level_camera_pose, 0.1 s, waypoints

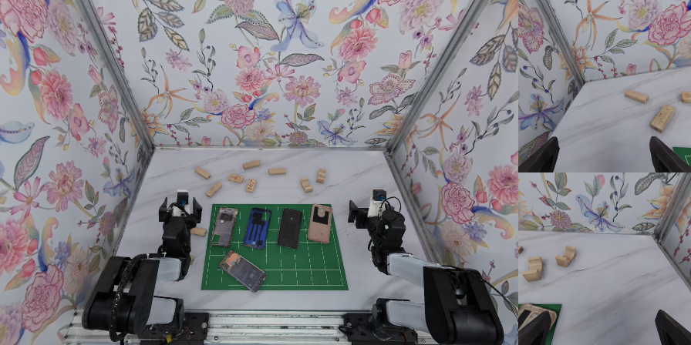R 375 770 497, 3 29 96, 100 -4 -2, 94. L -265 749 492, -22 11 97, 95 27 18, 86. Camera 897, 0 77 64, 100 0 0
R594693374503529596600496498094 L434687373478511597595527518086

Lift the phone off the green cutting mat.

R587686371481536591597493523094 L439688368493522597591541497086
